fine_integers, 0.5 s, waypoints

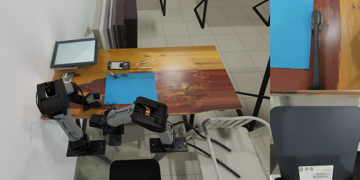R 100 76 -4, 14 -1 -99, 1 -100 1, 73. L 261 183 15, 3 -72 -70, -100 -4 0, 9. Camera -168 -43 890, 52 -1 -85, -4 -100 -1
9994,7578,-419,31230,189,2186,7304,26132,18318,1522,17931,-17183,7624,863

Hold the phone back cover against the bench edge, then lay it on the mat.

11009,7576,-291,31255,22,2232,6672,25837,18899,932,17723,-17473,7275,184
